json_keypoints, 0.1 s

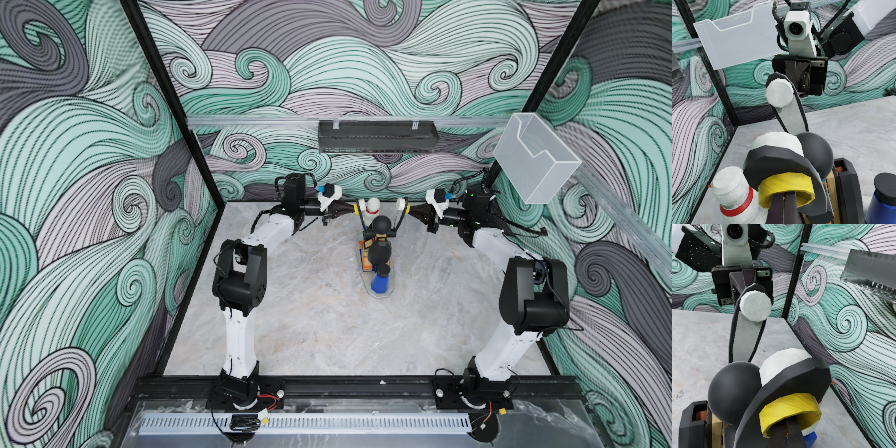R 447 -164 263, 32 95 -9, 93 -29 22, 0. L 450 16 264, 4 -100 -7, -97 -2 -22, 0. Camera -138 68 869, 66 -1 -75, 0 -100 0
{"right": {"points": [409.3, -277.2, 273.1, 437.8, -160.9, 260.5, 456.4, -166.7, 264.9]}, "left": {"points": [445.2, 135.2, 272.0, 440.1, 15.3, 261.8, 459.6, 15.7, 266.2]}}

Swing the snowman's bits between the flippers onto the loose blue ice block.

{"right": {"points": [387.2, -278.4, 276.4, 422.9, -164.5, 261.0, 441.1, -171.3, 265.5]}, "left": {"points": [424.6, 128.5, 274.3, 423.6, 8.7, 261.4, 443.2, 9.8, 265.4]}}
